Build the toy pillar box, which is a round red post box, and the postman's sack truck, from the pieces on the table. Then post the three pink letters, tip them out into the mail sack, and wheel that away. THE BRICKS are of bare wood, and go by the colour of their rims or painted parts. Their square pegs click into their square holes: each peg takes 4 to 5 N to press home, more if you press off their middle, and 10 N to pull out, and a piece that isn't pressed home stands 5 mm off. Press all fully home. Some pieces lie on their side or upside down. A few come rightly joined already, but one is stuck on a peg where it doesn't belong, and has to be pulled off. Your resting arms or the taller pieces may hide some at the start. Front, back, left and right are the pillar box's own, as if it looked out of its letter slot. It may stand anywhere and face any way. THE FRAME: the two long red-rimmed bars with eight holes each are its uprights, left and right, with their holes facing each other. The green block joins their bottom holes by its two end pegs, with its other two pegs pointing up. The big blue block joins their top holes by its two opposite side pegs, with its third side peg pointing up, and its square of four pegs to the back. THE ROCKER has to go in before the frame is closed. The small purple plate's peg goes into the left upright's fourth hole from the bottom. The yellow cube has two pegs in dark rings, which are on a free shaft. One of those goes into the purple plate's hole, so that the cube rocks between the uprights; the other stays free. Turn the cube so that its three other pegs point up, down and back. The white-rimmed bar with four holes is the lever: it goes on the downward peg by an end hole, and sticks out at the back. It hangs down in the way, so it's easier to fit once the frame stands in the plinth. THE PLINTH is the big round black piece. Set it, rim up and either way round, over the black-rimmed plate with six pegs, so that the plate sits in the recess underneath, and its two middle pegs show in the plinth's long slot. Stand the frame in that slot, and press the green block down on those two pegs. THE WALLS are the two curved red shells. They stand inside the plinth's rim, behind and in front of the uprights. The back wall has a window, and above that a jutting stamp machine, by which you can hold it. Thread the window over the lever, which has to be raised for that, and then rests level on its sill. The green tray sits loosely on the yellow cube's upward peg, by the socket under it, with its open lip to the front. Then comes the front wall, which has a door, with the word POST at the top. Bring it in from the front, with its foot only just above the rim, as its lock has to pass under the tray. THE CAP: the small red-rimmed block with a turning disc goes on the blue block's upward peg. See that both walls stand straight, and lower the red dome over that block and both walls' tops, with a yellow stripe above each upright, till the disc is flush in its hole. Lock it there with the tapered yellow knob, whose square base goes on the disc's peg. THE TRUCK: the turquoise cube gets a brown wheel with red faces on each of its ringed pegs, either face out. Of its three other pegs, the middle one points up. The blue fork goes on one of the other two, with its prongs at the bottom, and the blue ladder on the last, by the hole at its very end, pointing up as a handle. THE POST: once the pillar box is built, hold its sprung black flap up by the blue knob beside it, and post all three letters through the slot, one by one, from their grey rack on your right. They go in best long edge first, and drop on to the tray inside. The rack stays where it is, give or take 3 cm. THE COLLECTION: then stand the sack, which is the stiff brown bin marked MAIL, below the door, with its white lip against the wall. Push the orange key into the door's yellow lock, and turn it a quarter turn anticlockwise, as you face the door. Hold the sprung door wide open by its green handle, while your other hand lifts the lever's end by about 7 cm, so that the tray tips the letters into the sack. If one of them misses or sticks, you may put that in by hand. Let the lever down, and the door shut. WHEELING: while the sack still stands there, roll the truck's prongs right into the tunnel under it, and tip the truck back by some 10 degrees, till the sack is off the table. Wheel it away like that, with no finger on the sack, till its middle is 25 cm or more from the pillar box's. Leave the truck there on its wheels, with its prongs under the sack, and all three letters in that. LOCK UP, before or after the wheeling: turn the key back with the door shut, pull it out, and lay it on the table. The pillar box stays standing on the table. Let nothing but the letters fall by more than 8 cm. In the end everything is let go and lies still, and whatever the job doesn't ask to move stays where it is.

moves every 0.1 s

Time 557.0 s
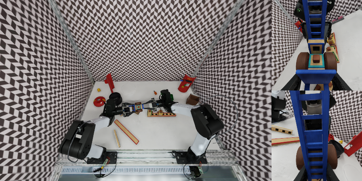C551 R510663338402516490483451586031 L497663335595517527516549414052

R485506486498495499490 L513491488504509497490
R484506485498495499490 L515489487505510497490
R482506483498494499490 L517487485505511497490
R481507481498493499490 L518485484506512496490
R481507482498493499490 L518485484506512496490
R481507482498493499490 L518485484506512496490
R481507482498493499490 L518485484506512496490
R481507482498493499490 L518485484506512496490
R481507482498494499490 L518485484506512496490
R481507482498493499490 L518485484506512496490
R481507482498493499490 L518485484506512496490
R481507482498493499490 L518485484506512496490
R481507482498493499490 L518485484506512496490
R485504486499495500490 L514487487505509497490
R489502489499496500490 L511489491505507498490
R492501493500497500490 L507492494503505498490
R495502495500498500490 L505495496502504499490
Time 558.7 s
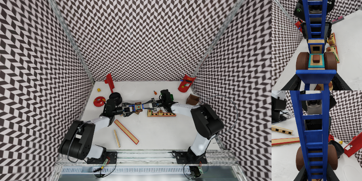C551 R510662338402516489483451586031 L497663335595517527516549415052

R497501497499499500490 L503497497502502499490
R498501499500500500490 L501498499501501499490
R498501499 L501499499
R500501501 L499501500500500500490
R502501502499501499490 L498503501499499500490
R504500504500502499490 L496505503498498501490
R504500504 L496505502498498501490
R504500504 L497505502
R503501504 L497505502
R503500503 L497505502498498501490
R503500503 L497505501
R503500503 L497505502
R503500503 L497505502
R503500503 L497505502
R502500503 L497505502
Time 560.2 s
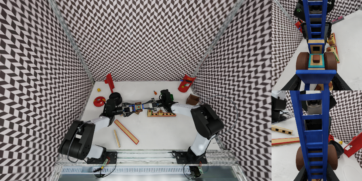C551 R510663338402516489483451585031 L497663335595517527516549414052

R502500503 L497505502
R502500503 L497505502
R503500503 L497505501
R502500503 L497504501
R502500503 L498504501
R502500503 L498504501
R502500503 L498504501
R503500503 L498504501
R502500503 L498504501
R502500503 L498504501
R502499503 L498504501
R502499503 L498504501
R502499503 L498503501
R502499503 L498503501
R502499503 L498503501
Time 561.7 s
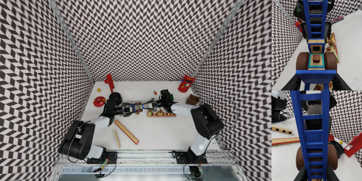C551 R510663338402516489483451585031 L497663335595517527516549414052

R502499503 L498503501
R502499503500501500522 L498503501
R502499503500501500522 L498503501
R502499503500501500519 L498503501
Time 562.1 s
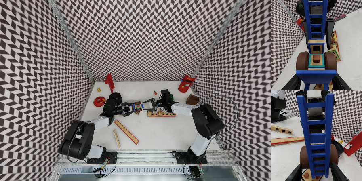C551 R511663339402516490483452586051 L496664337594518530518549415052

L502501496
L504499494500503499490
R498499500 L504499495500503499490
L504498495500503499490
L504498495501503499490
L504498495501503499490
L504498495501503499490
L504497496501503499490
L504497496501503499490
L504497496501503499490
L503497496501503499490
L503497496501503499490
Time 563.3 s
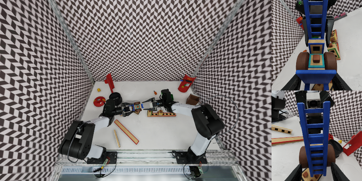C551 R511662339402516490484451586052 L495665337593519531519548414052

L503497496501503499490
L504497496501503499490
L504497496501503499490
L503497496501503499490
L503497497501503499490
L503497497501503499490
L503497496501503499490
L503497496501503499490
L503497496501503499490
L503497496500503499490
L503497496500503498490
L503497497
L502497498
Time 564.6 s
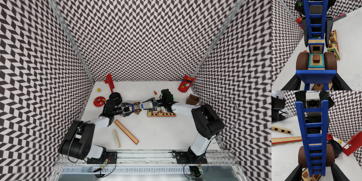C551 R511662339402516491484451586052 L496665336593519530518548414052

L502497498
L502498498
L503498498
R503500500 L501499499500501500490
R506499500 L500500500
R510498500
R513498499
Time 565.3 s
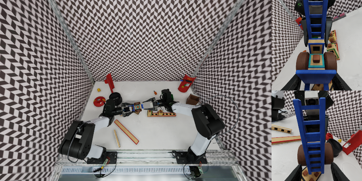C551 R512663340402517492485452586052 L496665336593519530518548414052

R517496497
R518493495501497501500
R518490495500498500500
R517490495498499499500
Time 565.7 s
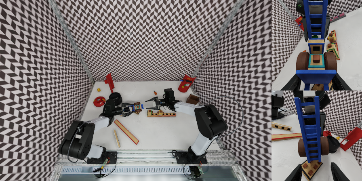C551 R518662342402518494486452587052 L496665336594519530518548414052

R514488497496502498500
R511488498494505496500
R509487500492509495500 L506492497498501501490
R509487504490512493500 L511485495496502502490
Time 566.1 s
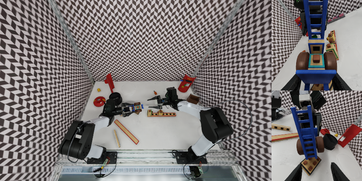C551 R521658343402521499490456589052 L496665336594520528517546413052

R512486508487517492500 L517482488493504504490
R515487510484521491500 L523482482490505506490
R516488511484522492500 L529500469484508511490
R516489510484522493500 L533518458478509515490
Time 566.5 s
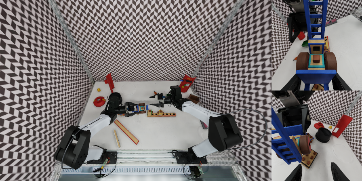C551 R524653345405528512502464593052 L504659331595524519508541409052

R516493508486520494500 L530529450476510519490
R516495507487519495500 L524531446477510521490
R515495505489516496500 L514526451481509521490
R513496504490514497500 L508522455484508520490
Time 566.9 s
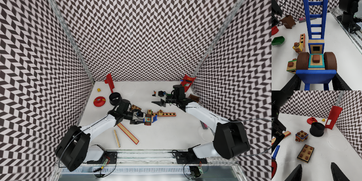C551 R529649348410535528519475595052 L515667312589545495486516402052

R512497503491512497500 L503522461488507518490
R511497502492511498500 L500524465490506516490
R510495502494510498500 L498526473493504513490
R509494501496509499500 L497528480495503511490
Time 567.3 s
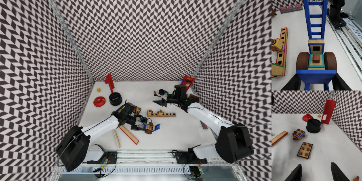C551 R532649349415539534529481594052 L517673302582555483477505403052

R507494501497507499500 L497528486496502509490
R507494501497506500500 L496530487497502508490
R506496500497505500500 L495528489498502506490
R506495500498505500500 L496525492499501504490
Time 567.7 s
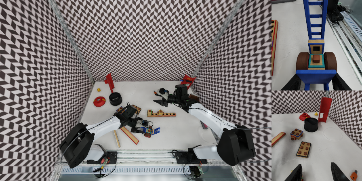C551 R533648350417541538534484593052 L516680299578559480475499403052

R505494499499504500500 L498521495
R504494499499504500500 L499518497
R504496499499503500500 L500515498
R504497499 L499514499
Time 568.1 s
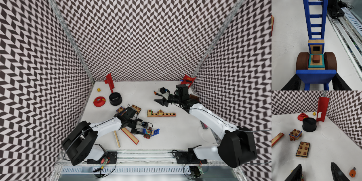C551 R534647350418541540538485592052 L516684298578560479475499403052

R503497499 L499513499
R502497499 L499512499
R501496498 L498512498
R501496498 L498511498
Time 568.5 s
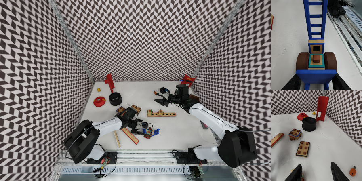C551 R534648350419542540538486591052 L516686299578559479475499403052

R501496498 L498510498
R501496498 L498508498
R501495498 L498507498
R501496499 L497506497
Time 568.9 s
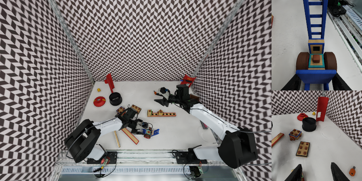C551 R535647350419542541538486591052 L516687299578559480475500403052

R500498499 L497506497
L497507497
L497507497
L497507497
L497507497
L497507497
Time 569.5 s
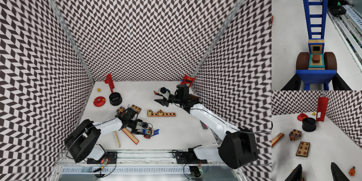C551 R535647350419542541538486591052 L516687299578559480475500403052

L497506497
L499503498
L500501499
hold
hold
